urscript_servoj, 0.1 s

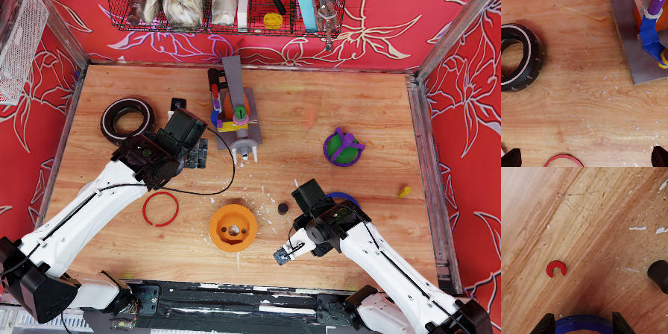R joints 35 74 48 -59 -3 -92, 174 -173 74, 6 9 -99, 80 60 10, 44. L joints -34 91 83 -56 -26 -24, 352 158 200, 57 16 -81, 1 -98 -18, 93. Camera 24 -38 890, 38 2 -93, 5 -100 -1
servoj([0.6168, 1.2865, 0.8460, -1.0259, -0.0544, -1.6122]) # right
rq_move(136) # right
servoj([-0.5896, 1.5946, 1.4502, -0.9756, -0.4592, -0.4273]) # left
rq_move(2) # left

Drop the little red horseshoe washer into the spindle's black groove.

servoj([0.6535, 1.3028, 0.8067, -1.0526, -0.0276, -1.6706]) # right
rq_move(137) # right
rq_move(0) # left
